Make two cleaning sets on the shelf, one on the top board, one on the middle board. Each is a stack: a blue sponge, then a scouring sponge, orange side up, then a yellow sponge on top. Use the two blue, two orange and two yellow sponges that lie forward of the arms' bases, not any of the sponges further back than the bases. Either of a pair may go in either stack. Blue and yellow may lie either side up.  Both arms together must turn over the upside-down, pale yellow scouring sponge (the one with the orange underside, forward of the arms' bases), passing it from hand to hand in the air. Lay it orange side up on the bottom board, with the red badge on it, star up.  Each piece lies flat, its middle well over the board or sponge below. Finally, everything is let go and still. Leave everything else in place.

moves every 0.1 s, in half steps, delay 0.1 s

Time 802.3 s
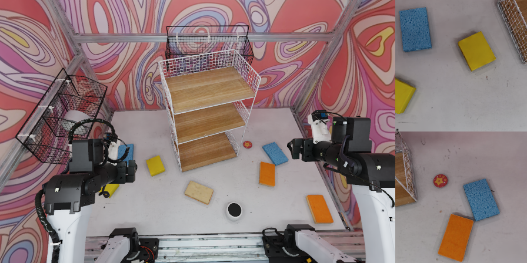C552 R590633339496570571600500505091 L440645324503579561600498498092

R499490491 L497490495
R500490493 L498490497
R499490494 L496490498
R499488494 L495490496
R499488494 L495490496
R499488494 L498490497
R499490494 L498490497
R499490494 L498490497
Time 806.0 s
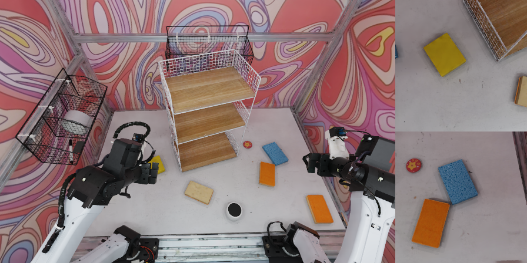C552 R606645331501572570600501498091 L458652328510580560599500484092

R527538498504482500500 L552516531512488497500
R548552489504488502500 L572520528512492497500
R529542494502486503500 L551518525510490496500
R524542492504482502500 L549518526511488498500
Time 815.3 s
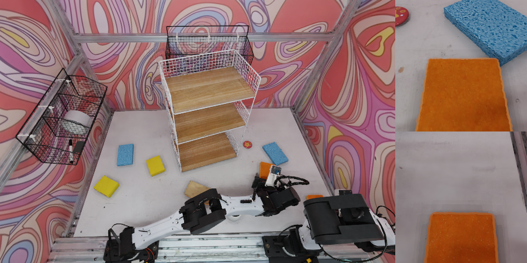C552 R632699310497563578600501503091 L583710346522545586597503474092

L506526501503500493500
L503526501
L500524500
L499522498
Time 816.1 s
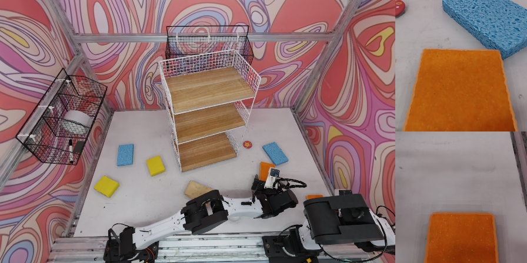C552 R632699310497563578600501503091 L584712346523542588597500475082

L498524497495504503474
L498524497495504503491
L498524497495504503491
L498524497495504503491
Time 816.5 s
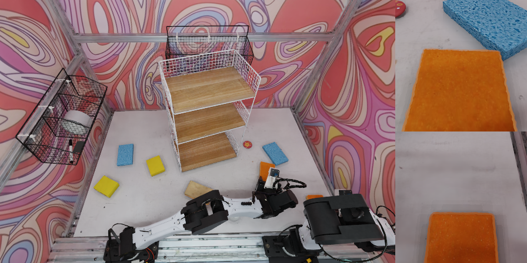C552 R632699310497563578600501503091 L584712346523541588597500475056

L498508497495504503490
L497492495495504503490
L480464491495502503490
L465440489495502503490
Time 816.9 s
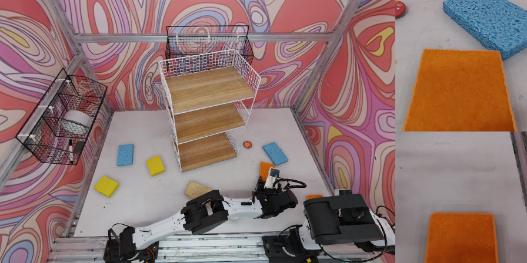C552 R632699310497563578600501503091 L584712346522541588597500475056

L440428483494500501490
L432416481494498499490
L430406482497496492490
L458414489499498487490
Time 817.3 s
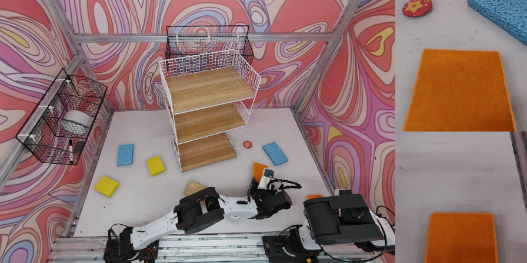C552 R632699310497563578600501503091 L574709343519545587597507476056

L453424489500496486490
L444434485500496486490
L425438481500494486490
L450434488503494482490
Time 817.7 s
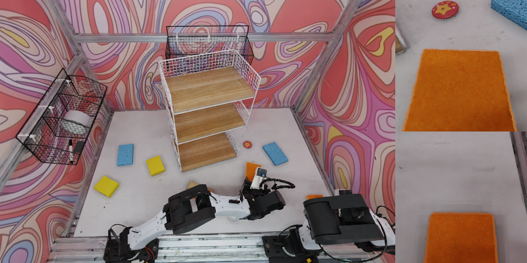C552 R632699310497563578600501503091 L563705341517547587597509477056

L455426488503494479490
L448430485505494478490
L425438478504494483490
L447440486504494483490
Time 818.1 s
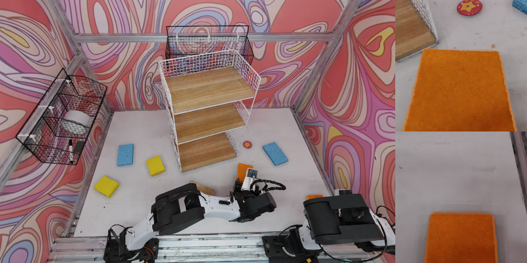C552 R632699310497563578600501503091 L551701337515547587597508478056

L450440488504494481490
L443444484506494482490
L421452479503494486490
L446452484505494485490
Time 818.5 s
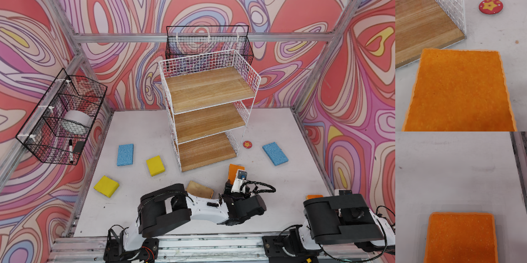C552 R632699310497563578600501503091 L542698335515547587598507480056

L448450485504494483490
L439456481505494485490
L418462474504494488490
L440462483503494486490
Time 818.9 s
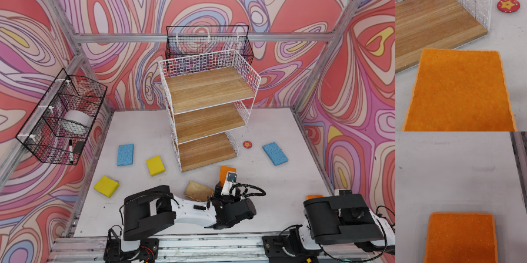C552 R632699310497563578600501503091 L532695331514546588598506481056

L443462484503494486490
L435468479503494489490
L414476471502494492490
L433474480503494493490
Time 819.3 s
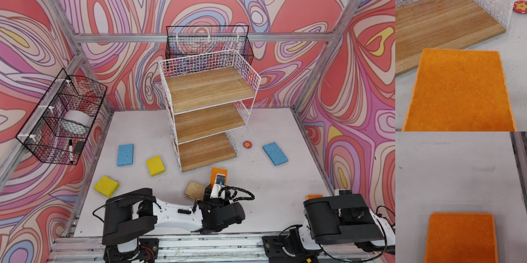C552 R632699310497563578600501503091 L522693328515545588598503482056

L433476483503494493490
L426482483501494494490
L405488476501494497490
L428486483502494496490
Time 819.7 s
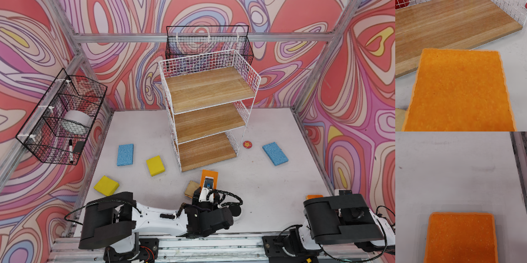C552 R632699310497563578600501503091 L512691324515545588598502483056

L429488488502492496490
L421496490502490499490
L403500487500490500490
L425496493502492499490
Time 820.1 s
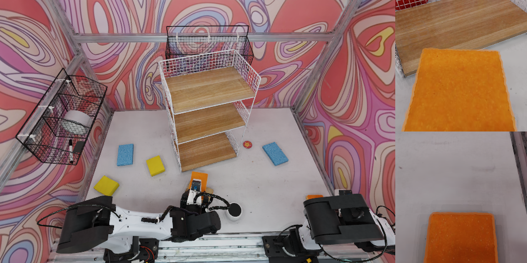C552 R632699310497563578600501503091 L501690322513545589599501485056

L425498500502490499490
L419504506503488501490
L400510510501484502490
L422504511501486502490
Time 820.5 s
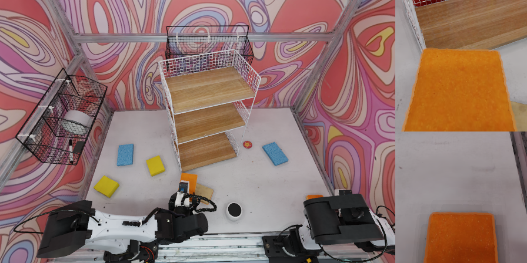C552 R632699310497563578600501503091 L490691321511544589599499488056

L424504519501486502490
L421510525502486503490
L407514532500486504490
L438508522498492501490
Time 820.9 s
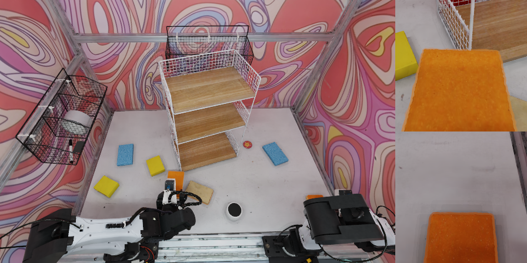C552 R632699310497563578600501503091 L477692324503543590600500497056

L450506526497496499490
L453510531497500499490
L442516536497498499490
L466508528
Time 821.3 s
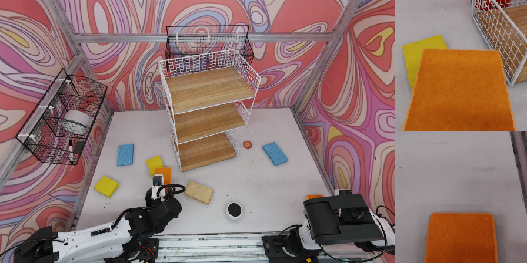C552 R632699310497563578600501503091 L464693329494543590600501506056

L485502526500510496490
L494500525500510496490
L491500524500508496490
L497498521501508494490
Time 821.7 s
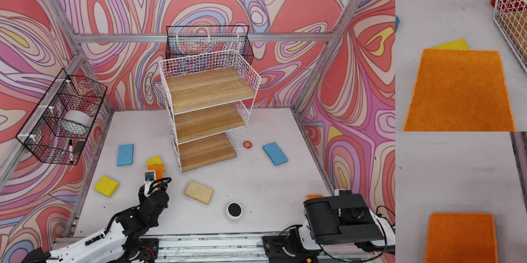C552 R632699310497563578600501503091 L457694333491544589600502509056

L500494519502510492490
L506494513504510491490
L506494513504508491490
L506492513505508492490
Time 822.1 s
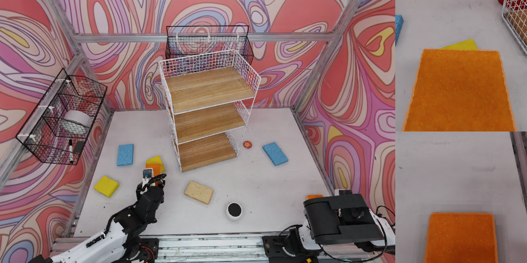C552 R632699310497563578600501503091 L454695335491545589600504509056

L500492514505506492490
L498492515506506491490
L503492512505506490490
L509490511506506491490
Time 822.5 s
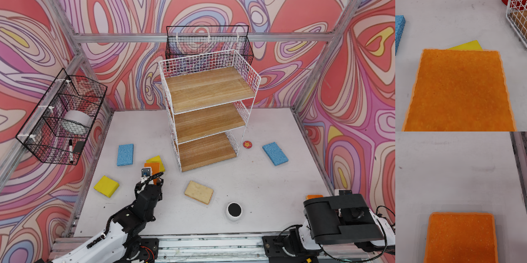C552 R632699310497563578600501503091 L452696336490546588599504509056

L514488510506508491490
L512486509508506490490
L511486507508506490490
L511486507508504490490
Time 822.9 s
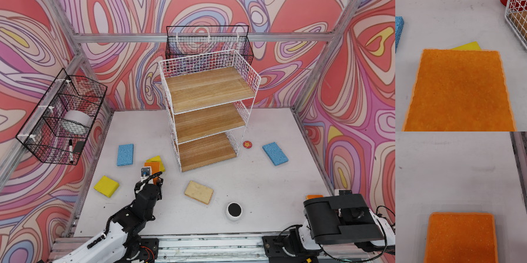C552 R632699310497563578600501503091 L453695337491545589600504508056

L510488505506504491490
L510490505506504491490
L509488506507504489490
L509488506506504491490
L510488505506504491490
L509490506506504491490
L509488506506504491490
L509488506506504491490
L509488506506504491490
L509488506506504491490
L509488506508504490490
L508490505506504491490
L507494503503502493490
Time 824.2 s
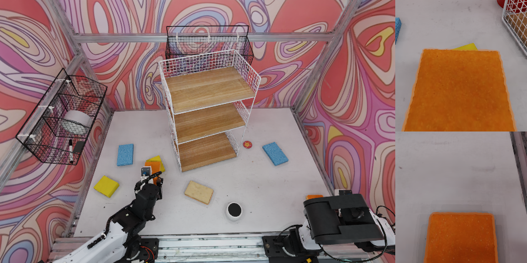C552 R632699310497563578600501503091 L453695337493545589600502507056

L505492504504502495490
L504494502
L504492502
L504494502
L504494502
L504496502
L504494502
L496494512
L489494524502498496490
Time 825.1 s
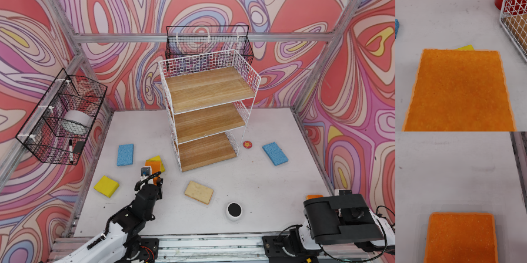C552 R632699310497563578600501503091 L453695337494544589600501506056

L474494545502496496490
L470492561502498496490
L463484573507500496490
L466466582515504493490
